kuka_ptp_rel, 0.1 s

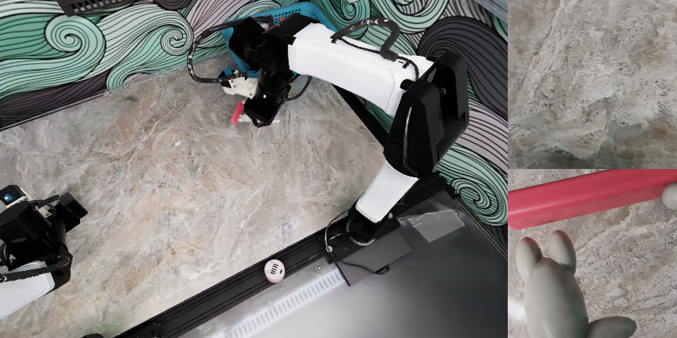R joints 18 95 83 -67 0 -17, 326 -197 167, 18 4 -98, 56 -82 7, 42. L joints 1 88 23 34 -13 -6, 369 354 70, 81 24 -53, 28 -96 -2, 94. Camera -39 4 700, 41 -20 -89, -44 -90 0

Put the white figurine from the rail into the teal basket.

R: PTP_REL {A1 -2.19, A2 1.07, A3 0.90, A4 1.21, A5 2.74, A6 5.16}
R: GRIP(32.2)
L: GRIP(94.4)
